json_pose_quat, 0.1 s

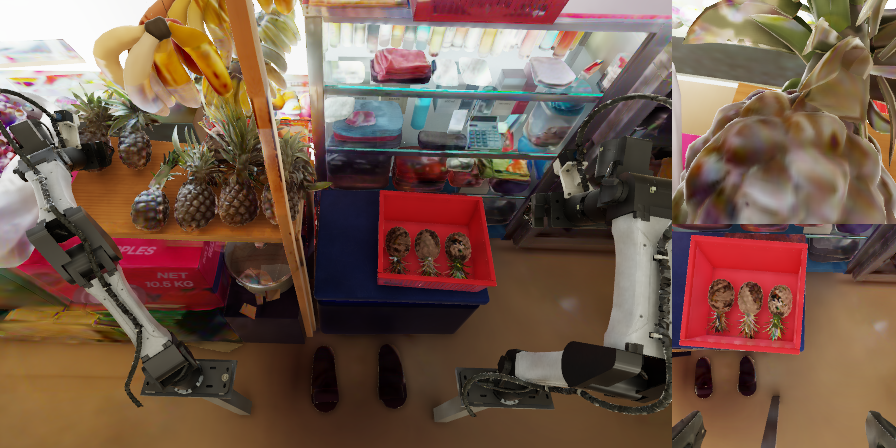R 283 -412 939, 49 1 -87, 3 -100 1, 93. L 527 694 837, 81 8 -59, 14 -99 5, 86. Camera -154 16 1555, 55 2 -84, 3 -100 0
{"right": {"position": [0.283, -0.412, 0.939], "rotation": [0.001, -0.968, -0.014, -0.251], "gripper": 0.093}, "left": {"position": [0.527, 0.694, 0.837], "rotation": [0.008, -0.888, -0.075, -0.454], "gripper": 0.086}}

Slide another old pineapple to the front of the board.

{"left": {"position": [0.511, 0.696, 0.855], "rotation": [0.015, -0.888, -0.087, -0.451], "gripper": 0.046}}
